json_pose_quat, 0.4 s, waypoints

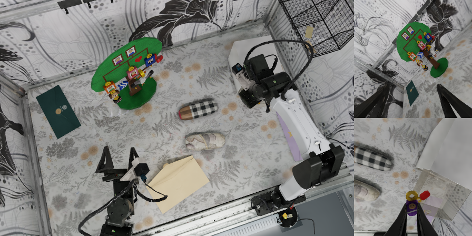R 381 -294 180, 25 -9 -96, 30 -94 17, 20. L 307 194 264, 98 -18 -1, -13 -69 -72, 91. Camera 116 69 1112, 27 -9 -96, -31 -95 0
{"right": {"position": [0.381, -0.294, 0.180], "rotation": [0.067, 0.978, 0.159, 0.119], "gripper": 0.020}, "left": {"position": [0.307, 0.194, 0.264], "rotation": [0.214, -0.627, 0.333, -0.671], "gripper": 0.091}}

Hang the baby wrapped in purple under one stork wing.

{"right": {"position": [0.409, -0.220, 0.195], "rotation": [0.034, 0.951, 0.125, 0.280], "gripper": 0.000}, "left": {"rotation": [0.214, -0.627, 0.334, -0.671], "gripper": 0.092}}
